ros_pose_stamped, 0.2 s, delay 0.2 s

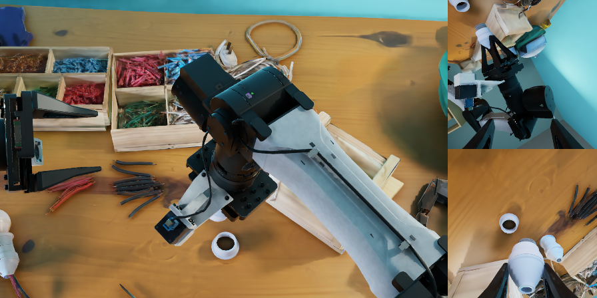R 378 -1 130, 8 11 -99, 70 70 13, 38. L 377 157 271, 26 -92 -28, 87 10 48, 61. Camera 30 18 792, 55 -3 -84, 1 -100 4
right_pose: {position: {x: 0.3777, y: -0.0011, z: 0.1302}, orientation: {x: 0.378, y: 0.923, z: 0.065, w: 0.018}}
right_gripper: {position: 0.0381}
left_pose: {position: {x: 0.3767, y: 0.1573, z: 0.2706}, orientation: {x: 0.630, y: 0.493, z: -0.226, w: 0.556}}
left_gripper: {position: 0.0610}

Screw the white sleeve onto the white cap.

right_pose: {position: {x: 0.3670, y: -0.0093, z: 0.0820}, orientation: {x: 0.221, y: 0.975, z: -0.019, w: 0.025}}
right_gripper: {position: 0.0273}
left_pose: {position: {x: 0.3768, y: 0.1574, z: 0.2704}, orientation: {x: 0.630, y: 0.494, z: -0.226, w: 0.556}}
left_gripper: {position: 0.0621}
